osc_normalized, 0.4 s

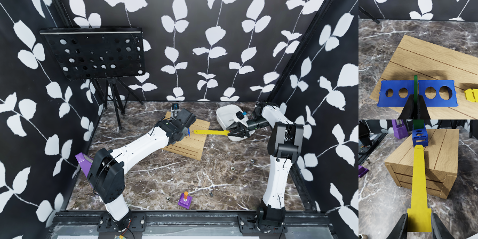R 399 -205 132, -8 90 -42, 99 4 -10, 33. L 379 79 200, 71 5 -70, 7 -100 0, 4. Camera -120 63 871, 63 0 -78, 1 -100 1

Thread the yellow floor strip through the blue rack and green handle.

[-0.108, -0.062, 0.003, -0.003, 0.004, -0.079, 0.53, 0.007, -0.033, -0.009, -0.008, -0.002, -0.077, 1.00]
